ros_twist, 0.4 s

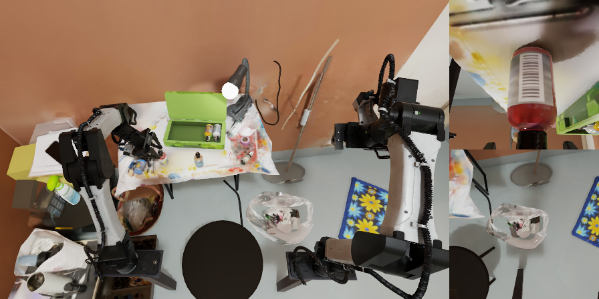R 274 -361 312, 47 -1 -88, -4 -100 -1, 94. L 392 267 81, -1 -57 -82, 100 0 -1, 44. Camera -136 -17 855, 57 2 -82, 2 -100 -2

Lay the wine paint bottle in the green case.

right_twist: {linear: {x: 0.000, y: 0.000, z: 0.000}, angular: {x: 0.00, y: 0.00, z: 0.00}}
right_gripper: {position: 0.094}
left_twist: {linear: {x: 0.001, y: 0.000, z: -0.002}, angular: {x: 0.00, y: 0.01, z: -0.01}}
left_gripper: {position: 0.018}
